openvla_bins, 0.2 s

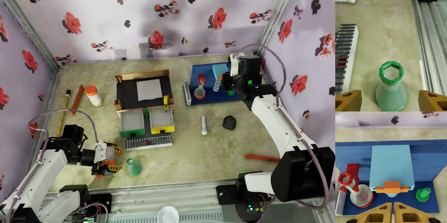R 243 -139 803, -7 -38 92, 99 -10 3, 0. L -177 182 740, 87 21 44, 7 85 -53, 50. Camera 841, -2 -52 -85

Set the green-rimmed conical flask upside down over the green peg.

128 127 127 128 128 128 0 128 128 128 128 128 128 139
